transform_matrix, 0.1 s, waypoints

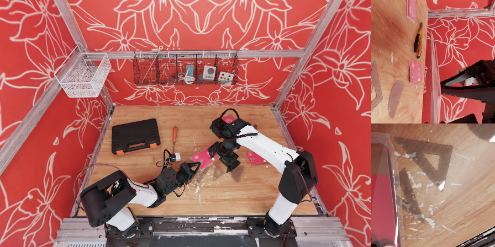R 239 -99 134, -11 13 -99, -75 -66 -1, 93. L 233 5 130, 63 -77 -14, 5 -14 99, 8. Camera -133 58 875, 64 0 -77, 0 -100 -1
right matrix: 0.651 -0.752 -0.106 0.239 -0.741 -0.659 0.128 -0.099 -0.166 -0.005 -0.986 0.134; gripper: 0.093
left matrix: 0.778 0.054 0.625 0.233 0.626 -0.141 -0.767 0.005 0.046 0.989 -0.143 0.130; gripper: 0.008

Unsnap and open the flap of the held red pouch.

right matrix: 0.644 -0.754 -0.128 0.229 -0.747 -0.656 0.109 -0.109 -0.166 0.025 -0.986 0.148
left matrix: 0.762 0.072 0.644 0.235 0.646 -0.150 -0.748 0.008 0.043 0.986 -0.161 0.124; gripper: 0.000
